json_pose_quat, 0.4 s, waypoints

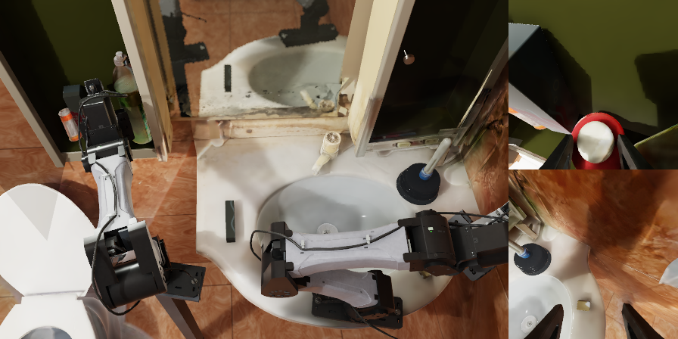R 97 -406 251, 49 -56 -67, -75 -67 0, 58. L 294 396 197, 70 43 -57, 50 -87 -5, 44. Camera -271 -38 1051, 49 8 -87, 15 -99 0
{"right": {"position": [0.097, -0.406, 0.251], "rotation": [0.167, 0.834, -0.373, 0.371], "gripper": 0.058}, "left": {"position": [0.294, 0.396, 0.197], "rotation": [0.140, -0.858, -0.218, -0.445], "gripper": 0.044}}

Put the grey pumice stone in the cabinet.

{"right": {"rotation": [0.168, 0.833, -0.372, 0.372]}, "left": {"position": [0.217, 0.305, 0.252], "rotation": [0.082, -0.890, -0.110, -0.435]}}
